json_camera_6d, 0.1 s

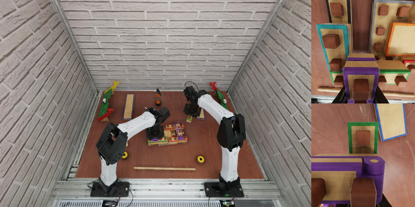R 237 80 952, 7 48 87, 93 28 -23, 31. L -2 216 866, 2 65 76, 99 -9 6, 31. Camera 903, 0 -63 -78
{"right": {"position": [0.237, 0.080, 0.952], "rotation": [0.354, -0.829, 0.433, 0.933, 0.280, -0.225], "gripper": 0.031}, "left": {"position": [-0.002, 0.216, 0.866], "rotation": [-0.111, -0.753, 0.649, 0.994, -0.094, 0.061], "gripper": 0.031}}

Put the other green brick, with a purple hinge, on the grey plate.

{"right": {"position": [0.236, 0.081, 0.952], "rotation": [0.354, -0.829, 0.434, 0.933, 0.281, -0.224], "gripper": 0.000}, "left": {"position": [0.000, 0.218, 0.872], "rotation": [-0.114, -0.759, 0.641, 0.993, -0.097, 0.061], "gripper": 0.000}}
